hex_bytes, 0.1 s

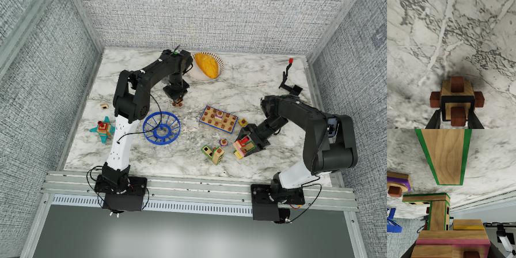R 196 776 320, -61 72 -32, 49 3 -87, 63. L -74 820 582, -1 100 -2, 77 2 64, 27. Camera 865, 0 89 46, 100 0 0

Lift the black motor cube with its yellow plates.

800800800800800800C558018058017FC7FD807FFF
